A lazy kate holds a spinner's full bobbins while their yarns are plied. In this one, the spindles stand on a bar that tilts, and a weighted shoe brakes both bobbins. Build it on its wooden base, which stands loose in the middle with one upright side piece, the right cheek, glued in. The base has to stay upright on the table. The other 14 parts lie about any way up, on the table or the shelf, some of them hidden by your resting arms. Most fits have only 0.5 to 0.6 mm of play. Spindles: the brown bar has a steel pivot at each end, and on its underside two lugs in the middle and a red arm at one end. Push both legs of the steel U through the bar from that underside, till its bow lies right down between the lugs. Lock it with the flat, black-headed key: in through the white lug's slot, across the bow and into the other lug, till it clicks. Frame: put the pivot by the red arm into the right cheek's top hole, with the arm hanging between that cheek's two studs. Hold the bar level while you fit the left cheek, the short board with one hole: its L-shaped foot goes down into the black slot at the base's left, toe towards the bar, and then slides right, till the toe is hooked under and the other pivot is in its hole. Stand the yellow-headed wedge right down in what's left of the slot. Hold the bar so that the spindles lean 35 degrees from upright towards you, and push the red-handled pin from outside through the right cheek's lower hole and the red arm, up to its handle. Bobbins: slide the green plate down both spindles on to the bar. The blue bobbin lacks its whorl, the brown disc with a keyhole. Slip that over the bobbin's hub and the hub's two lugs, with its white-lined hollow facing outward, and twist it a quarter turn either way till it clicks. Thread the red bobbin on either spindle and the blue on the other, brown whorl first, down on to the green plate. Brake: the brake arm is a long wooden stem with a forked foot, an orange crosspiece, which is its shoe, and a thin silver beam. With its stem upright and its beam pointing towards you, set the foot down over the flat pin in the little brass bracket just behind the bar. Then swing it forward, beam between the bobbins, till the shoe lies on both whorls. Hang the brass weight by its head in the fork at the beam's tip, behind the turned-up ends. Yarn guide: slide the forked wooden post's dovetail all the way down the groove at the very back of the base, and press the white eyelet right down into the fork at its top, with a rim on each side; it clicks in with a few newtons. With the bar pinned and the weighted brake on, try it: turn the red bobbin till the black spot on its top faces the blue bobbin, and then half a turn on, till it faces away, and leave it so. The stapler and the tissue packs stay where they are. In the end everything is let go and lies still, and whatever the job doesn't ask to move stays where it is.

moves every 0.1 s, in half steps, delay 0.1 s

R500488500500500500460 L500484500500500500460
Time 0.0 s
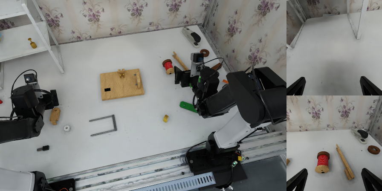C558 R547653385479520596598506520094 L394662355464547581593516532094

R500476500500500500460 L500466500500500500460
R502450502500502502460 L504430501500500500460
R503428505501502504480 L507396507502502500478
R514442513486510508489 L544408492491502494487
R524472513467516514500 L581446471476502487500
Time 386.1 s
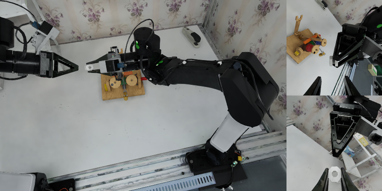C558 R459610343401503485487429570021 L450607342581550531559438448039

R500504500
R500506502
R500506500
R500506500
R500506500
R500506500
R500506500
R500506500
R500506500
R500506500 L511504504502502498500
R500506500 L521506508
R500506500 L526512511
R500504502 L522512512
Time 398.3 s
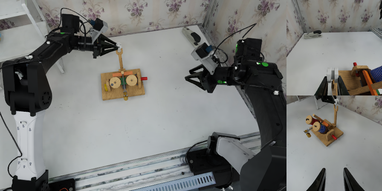C558 R541629351429554546555501583031 L474638398595526516517498401017

L498512498
L500508500
hold
L500496502
hold
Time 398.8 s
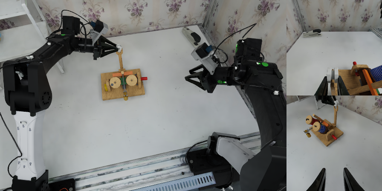C558 R541629351429554546555501583031 L474640398595526516517497402017

hold
hold
L500502500
L500504500
L500504500
L500504500
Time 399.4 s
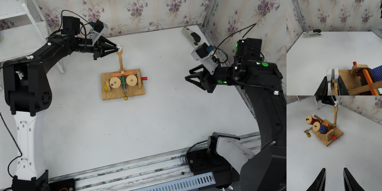C558 R541629351429554546555501583031 L474640398595526516517496402017

L500504500
L500504500
hold
hold
hold
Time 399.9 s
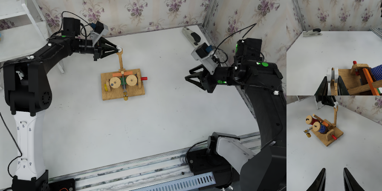C558 R541629351429554546555501583031 L474641398595526516517496402017

hold
L500504502
L500510500
L500512500
L500514500
L500512502
L500512502
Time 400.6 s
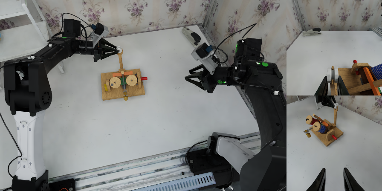C558 R541629351429554546555501583031 L474643397595526516517496402017

L500516502
L500518502
L500522500
L500526500
L500526498
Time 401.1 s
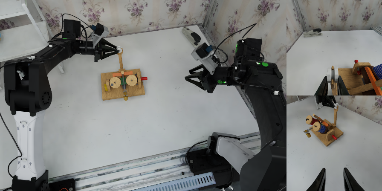C558 R541629351429554546555501583031 L474643398595525516517499402017

L500522498
L500522498
L500518500
L500518500
L500518500
L500518500
L500518500
L500518500
L500518500
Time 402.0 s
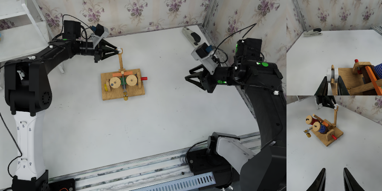C558 R541629351429554546555501583031 L474644398595525516517499402017

L500514500
L500504500
L500504500
L500504500
L500504500
L500504500
hold
L500504500
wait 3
L500504500500500500514
L500504500500500500514
L500504500500500500512
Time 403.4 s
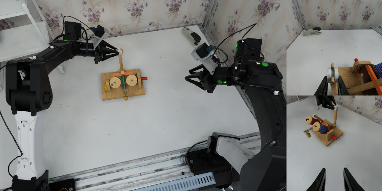C558 R541629351429554546555501583031 L474646398595526516517497402023

L500492498
L500480498507502497500
L500476500507502497500
L500476500507502497500
L500476500507502497500
L500476500507502497500
L500478500507502497500
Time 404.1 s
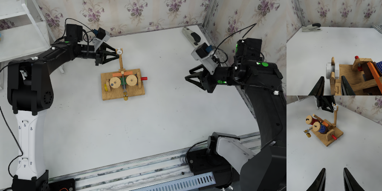C558 R541629351429554546555501583031 L474649398595527516518494402029

L500478500507502497500
L500480500
L500482500
L500484500
L500486500
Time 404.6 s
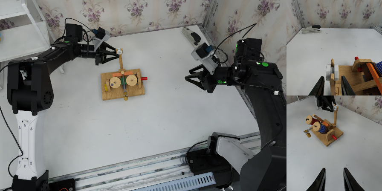C558 R541629351429554546555501583031 L474648398595526516517496402029

L498490500
L498496500
hold
L500504500
L500504500
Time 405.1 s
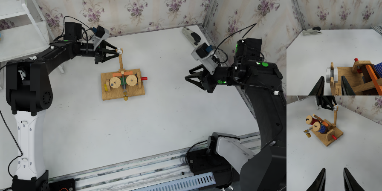C558 R541629351429554546555501583031 L474646398595526516517497402029

L500504500
L500504500
L500504500
L500504500
L500504500
L500504500
R492502498498502500527 L488500500
R484502499498504500527 L473496501
R469508500494510497514 L468492498
R459520502489516492500 L464488497
R444530505483530493500 L457484490500496500500
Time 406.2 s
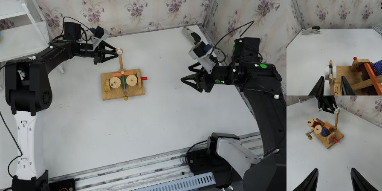C558 R537627350429553546554499584057 L473646397595526515517497401029

R436534514481544492500 L455482479500492500500
R425530520481556494500 L449476458497486504500
R424526532481568494500 L444472444499482504500
R415526541481580494500 L429470425498472510500
R406522545483588493500 L417472413499462514500
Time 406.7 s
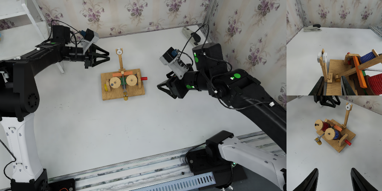C558 R514633345439564546564506576057 L463643386594528521524494403029

R389512548487594491500 L406474398497454518500
R381502548493598495500 L402474397497450518500
R388496543497596495500 L399476399496448520500
R399504536495592493500 L400484397492448519500
R428514527496580491500 L398490395488448518500
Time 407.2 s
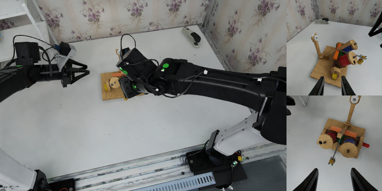C558 R482637349467576555590508543057 L445634360581537546551497414029

R450522519496568487500 L398496386482448517500
R488534522501550486500 L400504385479448516500
R508540530503536486500 L407510382477452514500
R526534525507524487500 L421518393475458512500
R521520518508516489500 L434526402474464509500
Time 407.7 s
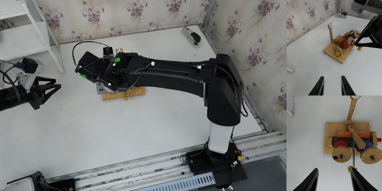C558 R471641351482580557598508519057 L427627340560543568574503433029

R519508518510512490500 L452530419473474505500
R519508518510510490500 L465532430475480503500
R517508518510510490500 L480532455478488500500
R517508518510510490500 L491526474484494499500
R515506515508508489500 L496520487486498499500
